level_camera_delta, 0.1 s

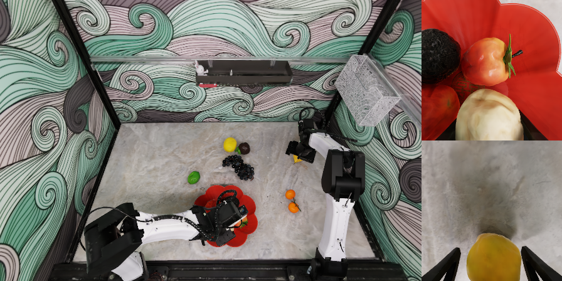R 425 860 624, 15 94 29, 89 0 -45, 80. L 55 839 278, 34 90 28, 48 9 -87, 59. Camera 883, 0 76 64, 100 0 0

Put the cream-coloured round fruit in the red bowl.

R500500500500500500501 L501504502499501500459
